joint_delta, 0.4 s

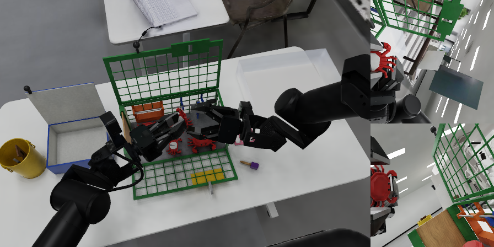R joints -93 -22 158 -74 165 46 63, 491 -42 223, 40 92 5, -46 25 -85, 59. L joints -24 36 -48 -90 62 2 -32, 486 -2 235, 36 -93 6, -87 -31 38, 29. Camera 153 62 863, 46 -11 -88, -24 -97 0

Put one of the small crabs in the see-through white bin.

R505515493510483497489493 L500500500500500500500493
